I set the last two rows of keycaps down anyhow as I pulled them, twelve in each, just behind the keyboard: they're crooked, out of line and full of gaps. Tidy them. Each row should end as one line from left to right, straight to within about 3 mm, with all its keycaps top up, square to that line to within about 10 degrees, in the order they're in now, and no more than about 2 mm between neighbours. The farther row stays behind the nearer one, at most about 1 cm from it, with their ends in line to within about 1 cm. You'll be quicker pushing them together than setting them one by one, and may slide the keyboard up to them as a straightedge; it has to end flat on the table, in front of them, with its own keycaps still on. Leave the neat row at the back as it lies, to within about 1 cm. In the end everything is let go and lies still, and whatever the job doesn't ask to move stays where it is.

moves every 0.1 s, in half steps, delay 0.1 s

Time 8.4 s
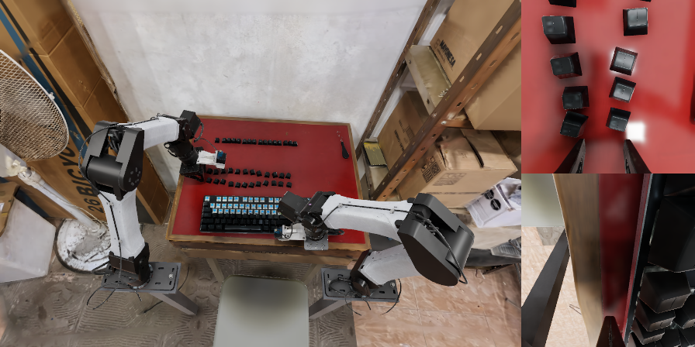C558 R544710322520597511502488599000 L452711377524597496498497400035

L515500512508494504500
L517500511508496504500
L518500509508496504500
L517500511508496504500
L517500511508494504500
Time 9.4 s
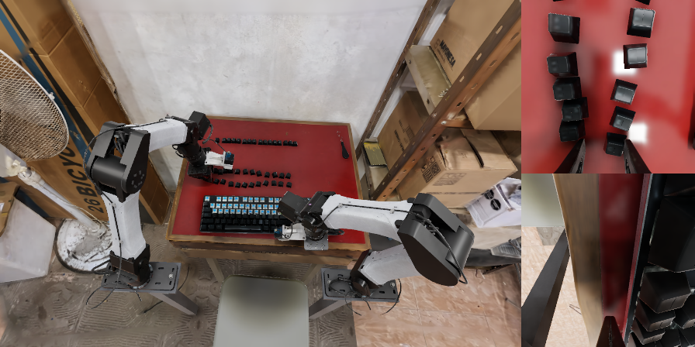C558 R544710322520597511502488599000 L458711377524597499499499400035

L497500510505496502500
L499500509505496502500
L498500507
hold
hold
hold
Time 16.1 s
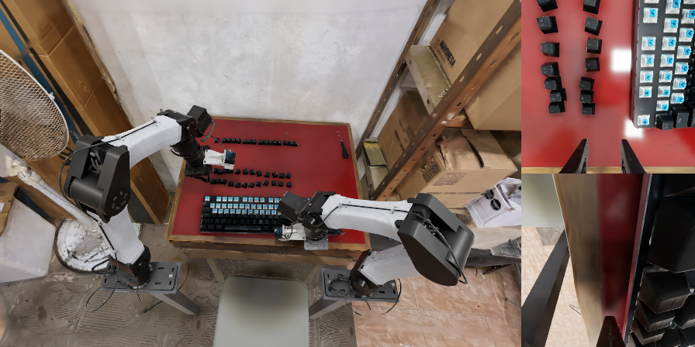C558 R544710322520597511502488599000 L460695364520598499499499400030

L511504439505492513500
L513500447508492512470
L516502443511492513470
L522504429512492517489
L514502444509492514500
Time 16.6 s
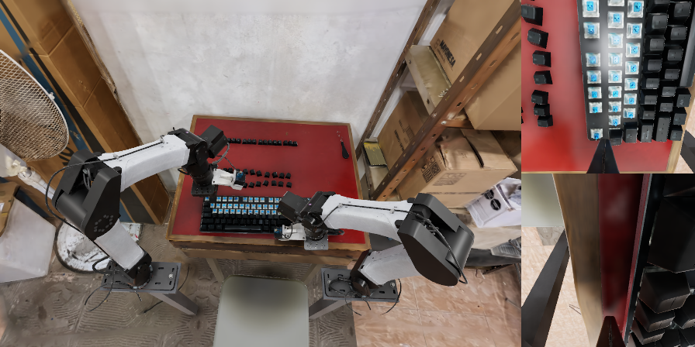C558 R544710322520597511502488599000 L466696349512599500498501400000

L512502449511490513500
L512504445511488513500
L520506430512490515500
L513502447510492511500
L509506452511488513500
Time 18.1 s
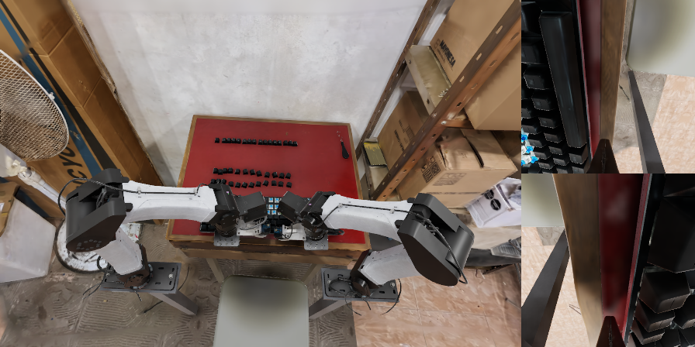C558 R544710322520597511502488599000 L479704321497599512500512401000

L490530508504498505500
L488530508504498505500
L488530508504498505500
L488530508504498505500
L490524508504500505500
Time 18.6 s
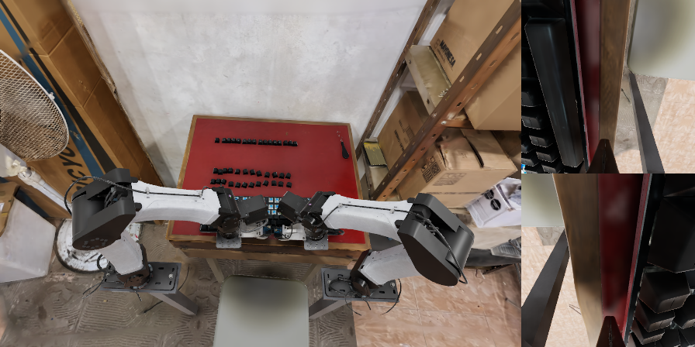C558 R544710322520597511502488599000 L479708321497599512501512401000

L487518507504500505500
L487514507504500505500
L485512505504500505500
L485512505504500505500
L485510505503500508500
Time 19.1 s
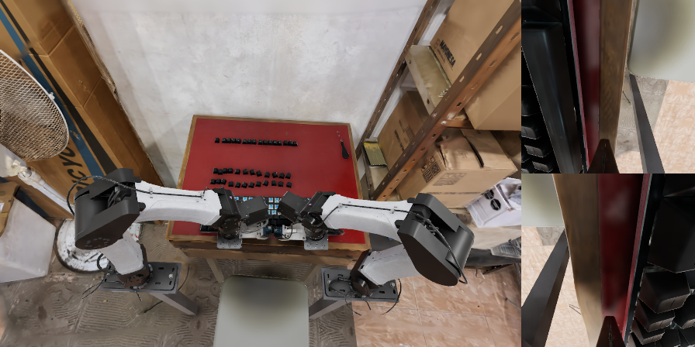C558 R544710322520597511502488599000 L480709321498599512501512401000

L487508505502500506500
L491504505
L492502503
L494502502
hold
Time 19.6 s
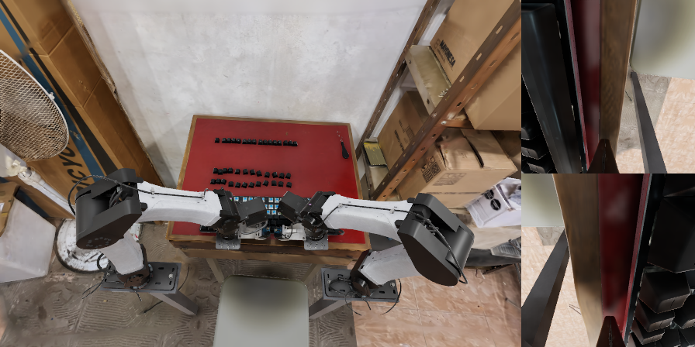C558 R544710322520597511502488599000 L478710322496599514501514401000

hold
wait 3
R504500505502500499500 L498500505501500502500
R508500510 L493500509
R509498514503500497500 L489500512
R512498517 L488500515501500504500
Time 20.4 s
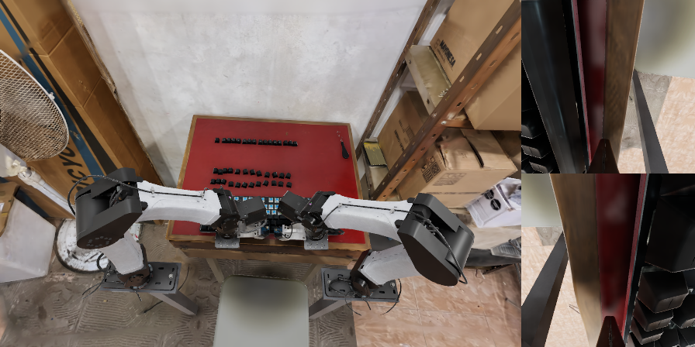C558 R544710323521597511503488599000 L477710323495599514501514401000

R511500513 L491498510
R511498513503498497500 L488498508504502505500
R510498511502496495500 L486498507505502507500
R515498512504496494500 L482498508503500509500
R517496513504496492500 L477496508504500511500
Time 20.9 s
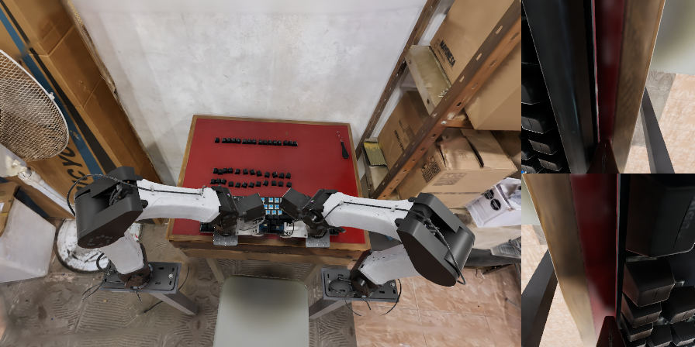C558 R546710324522597512503487599000 L476710325494599515501515401000

R520496514505498490500 L474496509505500513500
R518496515506498492500 L478496510506500511500
R519496519507498491500 L479496514505498509500
R521494522509498490500 L479496518505498509500
R524494526509498490500 L476496521506498511500
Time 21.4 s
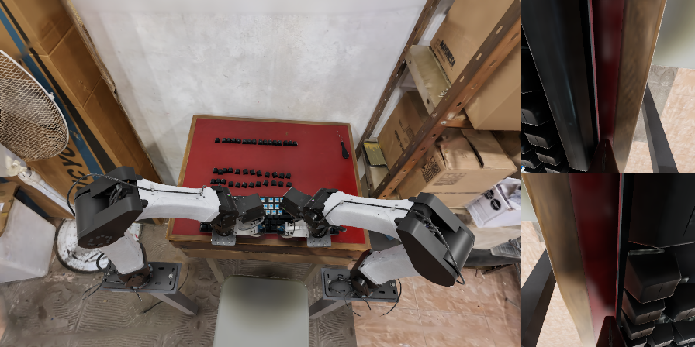C558 R547710325523597512502487599000 L474710325491598516499516401000

R523494530511498490500 L474496524508498510500
R523494530511498490500 L475496526508498512500
R519494531512498492500 L476496528510498509500
R518494534511498494500 L476496529510498509500
R517494536511498496500 L477496531509498507500
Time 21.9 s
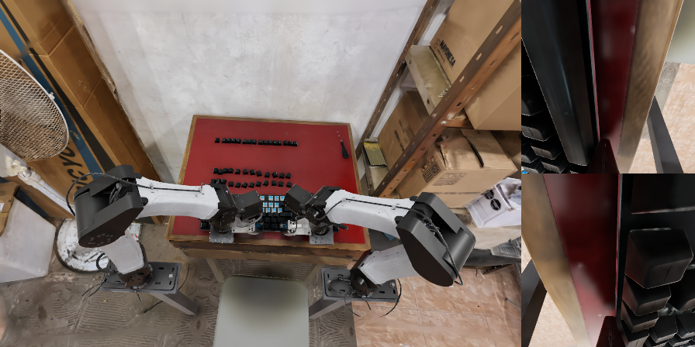C558 R550710327525596512502487599000 L472710327488598516499516401000

R515494537513496495500 L480496533509498507500
R511494538514496497500 L480496533509498507500
R507496533512496498500 L484496527508500506500
R508494535512496498500 L485494529508500506500
R506494536512496498500 L485494531510500505500
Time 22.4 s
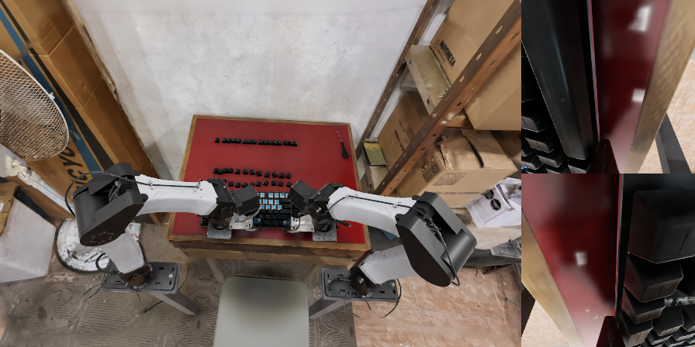C558 R552710329527596513502486599000 L470710330487598516499516401000

R507494538515498499500 L486494532510498505500
R508494542515498499500 L486494532510498505500
R506494542515498501500 L487494534510498503500
R505494539515498499500 L490494531510498503500
R503494539515496501500 L492494530510498503500
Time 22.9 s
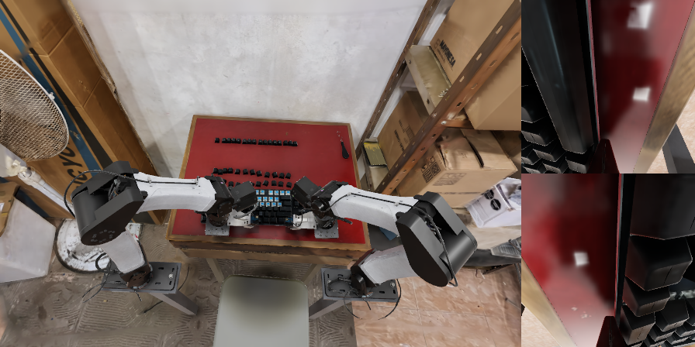C558 R554709331527595514502485599000 L468710332486598516499516401000

R503494539515496501500 L492494530511500502500
R504494543515498501500 L491494535511498502500
R505494545515498501500 L492494537511498502500
R505492545516498503500 L492494537511498500500
R502494542515498501500 L494494532511498500500
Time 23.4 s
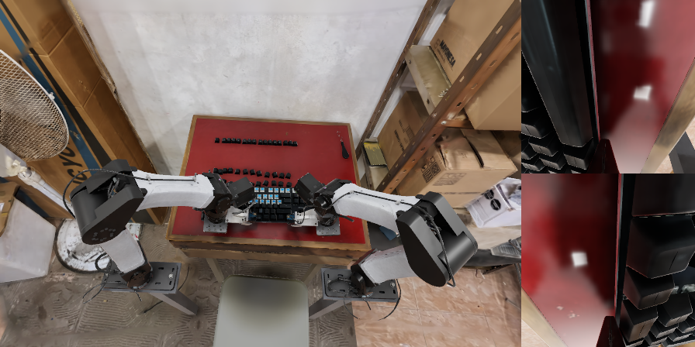C558 R555709334526595515502484599000 L466710335485597516499516401000

R502492542516498503500 L494494532511500500500
R500492542516498503500 L495494534511500500500
R503492545516498503500 L494494536511498500500
R501492546518498502500 L494494538513498500500
R502492548518496502500 L494494538513498500500
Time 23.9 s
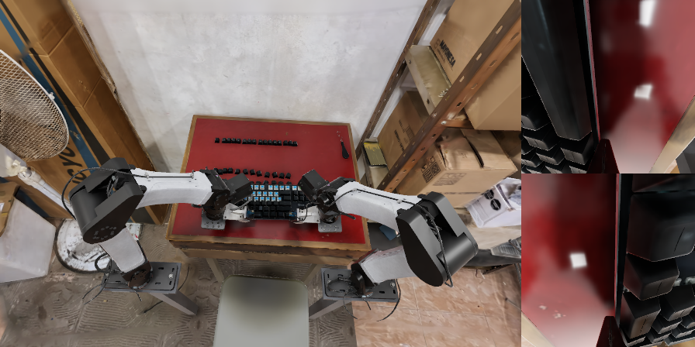C558 R557709337525595516502483598000 L464710337484597516499516401000

R500492542516496503500 L497494535513498500500
R501492544517498505500 L497494535512498498500
R501490544517498505500 L498492537512498498500
R501490546517498505500 L497492539512498498500
R502490548517498505500 L497492539512498498500
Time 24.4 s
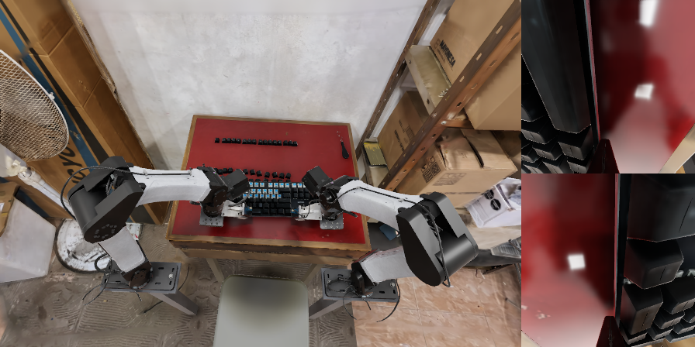C558 R558709339524595518502481598000 L463710340484597517499517401000

R500490549518498504500 L499492540512500498500
R499490545517496505500 L502492535512500498500
R497488546517496505500 L502492537514500497500
R499488547517498507500 L502492537514498497500
R501488551519498506500 L501492540514498497500
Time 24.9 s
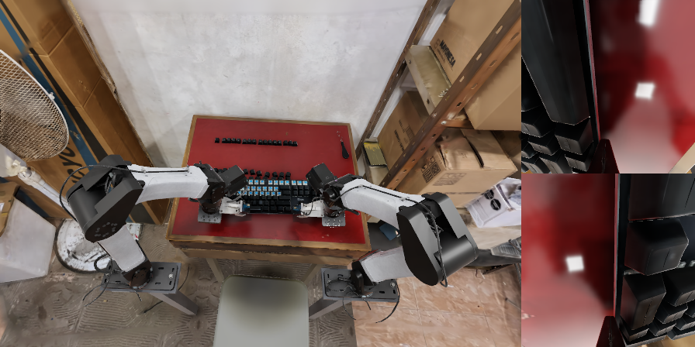C558 R559709342522596519502480598000 L461710342484597517499517401000

R500488553520498508500 L500492542513498495500
R500486553520496508500 L501492544513498495500
R496486548519496506500 L503492539513498495500
R496486548519496506500 L505490539514500497500
R496486550520496508500 L505490539514500497500
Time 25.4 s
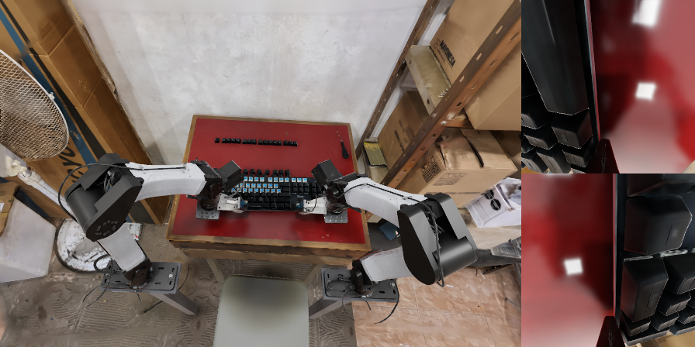C558 R561709344520596521502479598000 L459710345484597518499518402000

R500486553520498510500 L503490544515498495500
R498484556520498510500 L501490546515498495500
R497484552520496510500 L503490544515498495500
R493486541515496507500 L507490533511498496500
R492488530513496506500 L510492524509500495500
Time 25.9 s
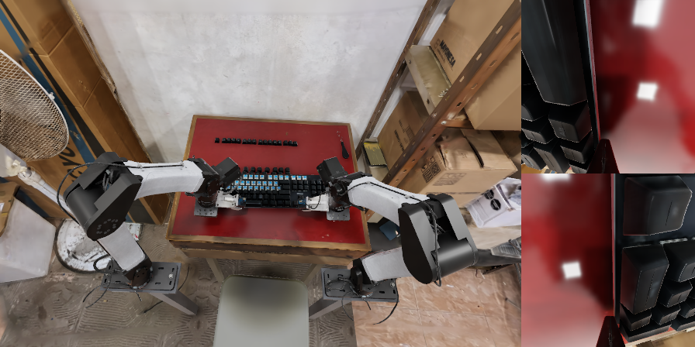C558 R562709347517596522503477597000 L458710347485597518499518402000

R491490522510496505500 L512492517506500494500
R491492518506496506500 L512494511504500492500
R491494512504496505500 L513494506500498494500
R492494507502496506500 L513494502497498492500
R492496501499496504500 L512494498495500493500
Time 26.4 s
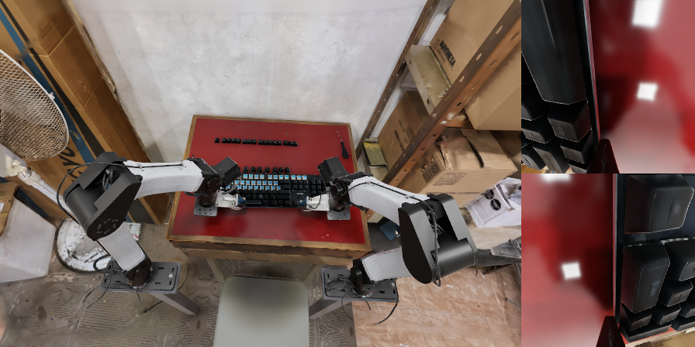C558 R562709347516596522502477597000 L458710347485597518499518402000

R492498494496496506500 L515496495495500491500
R494500489494496506500 L514496493493500492500
R493500486493494505500 L515496488491502493500
R495500487493494505500 L513496489491502493500
R496500489495496504500 L512494492494500494500
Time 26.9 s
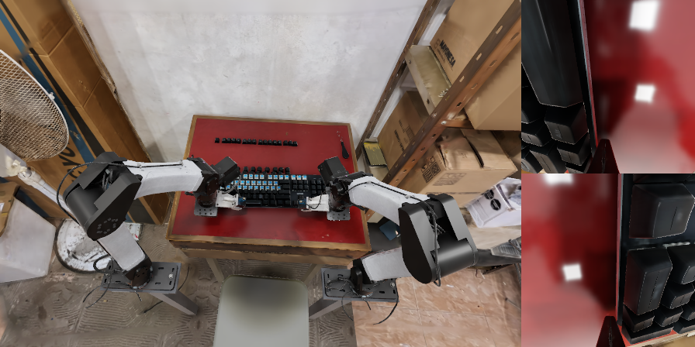C558 R561710346515597521502479598000 L459710347487598516499516401000

R495500491495496504500 L508494493494500496500
R496498495 L509494495
R498498494 L507494495
R496498495 L508494497
R497498497 L508494499
